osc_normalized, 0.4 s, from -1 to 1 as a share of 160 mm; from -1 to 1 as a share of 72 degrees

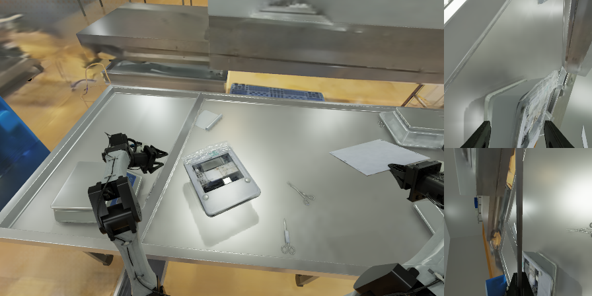R 358 -427 391, 87 25 -43, -37 -25 -89, 4. L 506 335 151, 56 -63 -54, 39 -37 84, 55. Camera -41 45 851, 67 4 -74, 9 -100 2

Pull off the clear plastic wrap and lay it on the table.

[-0.003, 0.003, 0.002, 0.001, -0.004, 0.001, 1.00, 0.006, -0.001, -0.002, -0.002, -0.003, 0.005, -0.19]
